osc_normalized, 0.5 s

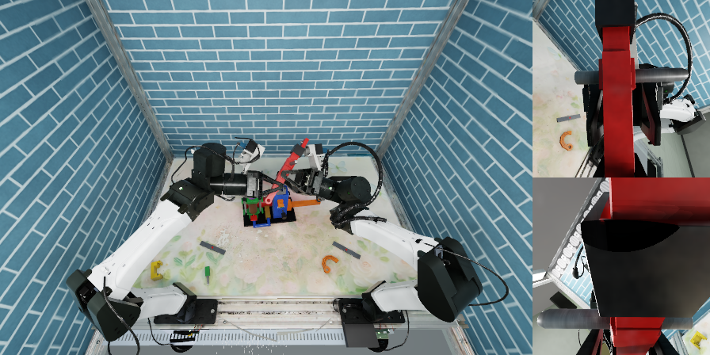R 256 -9 418, 10 93 35, 58 23 -78, 35. L 233 8 401, 12 -97 -21, -57 -24 78, 18. Camera -123 35 861, 64 0 -77, 0 -100 -1

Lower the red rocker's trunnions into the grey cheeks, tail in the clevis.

[-0.020, -0.134, -0.062, 0.000, -0.001, 0.000, 0.26, -0.002, 0.000, -0.004, 0.000, 0.002, -0.003, 1.00]
